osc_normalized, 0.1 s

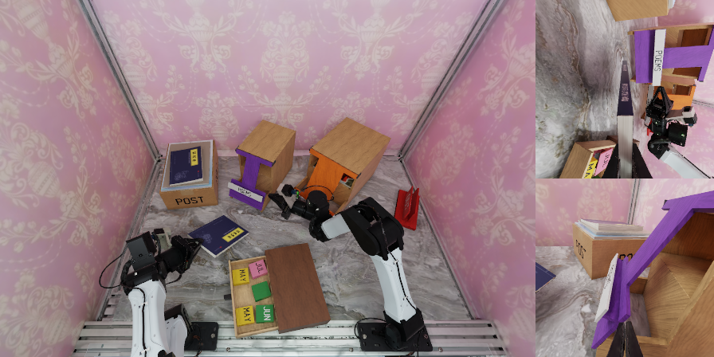R 438 48 99, 48 88 -5, 87 -47 17, 0. L 235 275 133, 70 -51 -50, 40 -30 87, 11. Camera -122 61 885, 63 0 -77, 0 -100 0

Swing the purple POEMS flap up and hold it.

[0.006, 0.004, -0.014, -0.016, -0.015, 0.003, 1.00, 0.000, 0.001, 0.002, 0.000, 0.000, 0.000, 1.00]
